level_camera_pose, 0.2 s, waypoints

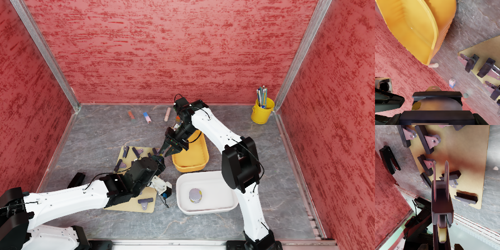R -87 716 447, -64 70 -31, 77 59 -25, 19. L -120 738 408, 25 57 78, -69 67 -27, 58. Camera 888, 0 77 63, 100 0 0
R478679362436570469577559475019 L470684352525557578431567473058

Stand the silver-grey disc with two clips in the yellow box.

R479680362438572471578558476018 L470685352525558578431567473018
